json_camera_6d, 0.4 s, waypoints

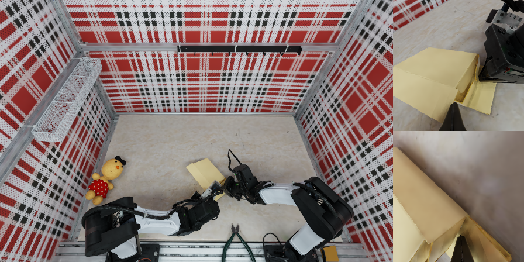R 124 273 927, -56 22 80, 67 68 28, 0. L 49 261 840, 32 -32 89, 82 57 -9, 0. Camera 911, 0 -62 -78
{"right": {"position": [0.124, 0.273, 0.927], "rotation": [0.486, -0.696, 0.529, 0.675, 0.683, 0.279], "gripper": 0.000}, "left": {"position": [0.049, 0.261, 0.840], "rotation": [0.479, -0.757, -0.445, 0.817, 0.570, -0.090], "gripper": 0.000}}

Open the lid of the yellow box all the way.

{"right": {"position": [0.141, 0.297, 0.933], "rotation": [0.497, -0.681, 0.538, 0.721, 0.669, 0.182], "gripper": 0.000}, "left": {"position": [0.052, 0.262, 0.839], "rotation": [0.471, -0.759, -0.449, 0.815, 0.569, -0.107], "gripper": 0.000}}
